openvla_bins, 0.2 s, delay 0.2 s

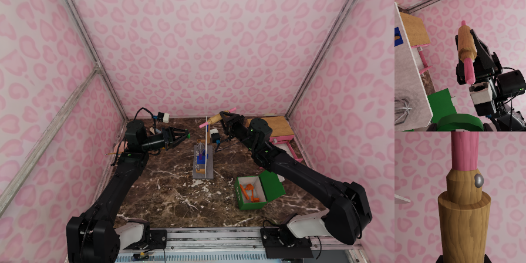R 107 -63 716, -57 -62 55, -3 -65 -76, 27. L -48 12 672, 94 -23 25, 15 -38 -91, 37. Camera 873, -2 -64 -77

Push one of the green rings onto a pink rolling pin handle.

128 128 128 128 128 128 47 132 128 126 114 131 118 75
